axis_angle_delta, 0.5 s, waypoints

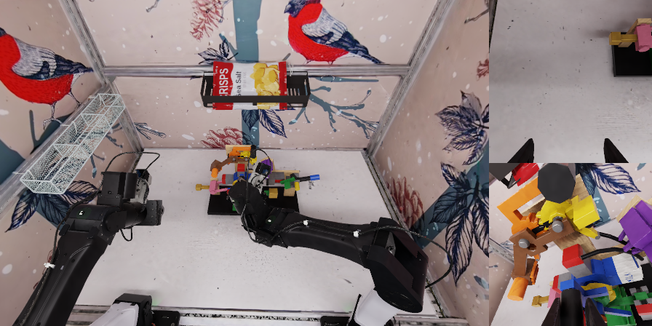R 354 27 230, 94 19 -28, 2 -86 -52, 21. L 250 295 216, 60 1 -80, 1 -100 0, 59. Camera -120 -6 802, 70 4 -72, 3 -100 -2

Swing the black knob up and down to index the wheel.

right position: -0.4 1.7 -0.7; rotation: -0.99 0.06 -0.13 11.9; gripper: 2.0
left position: -0.1 -0.1 0.2; rotation: 0.23 -0.32 -0.92 0.9; gripper: 6.0
